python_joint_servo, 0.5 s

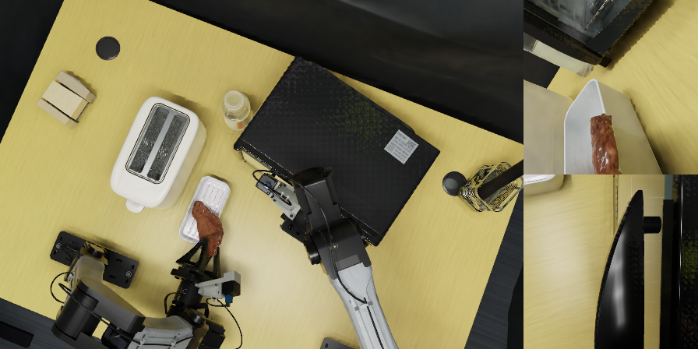R joints 42 101 100 -69 -6 -34, 285 -49 210, 18 30 -94, 97 -23 11, 25. L joints -98 111 48 -54 -72 -64, 129 89 70, 96 1 -27, -22 -58 -78, 44. Camera 229 2 1216, 8 3 -100, 37 -93 0
right.servo_j([0.737, 1.768, 1.739, -1.198, -0.104, -0.600])
right.gripper.move(0.025)
left.servo_j([-1.710, 1.936, 0.832, -0.937, -1.265, -1.108])
left.gripper.move(0.044)

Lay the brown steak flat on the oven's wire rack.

right.servo_j([0.726, 1.773, 1.732, -1.201, -0.109, -0.605])
left.servo_j([-1.698, 1.905, 0.812, -0.929, -1.274, -1.088])
left.gripper.move(0.000)
